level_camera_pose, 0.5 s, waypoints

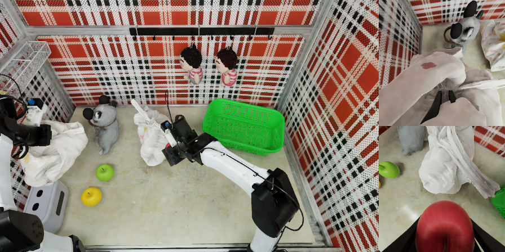R -58 719 471, -39 80 46, 77 1 64, 62. L -477 599 450, -1 83 56, 100 0 2, 15. Camera 889, 0 77 64, 100 0 0
R485680368461580546577501564062 L381650363499583556600500502015

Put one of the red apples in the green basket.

R535672391493579561599500511051 L381650363499583556600500502000
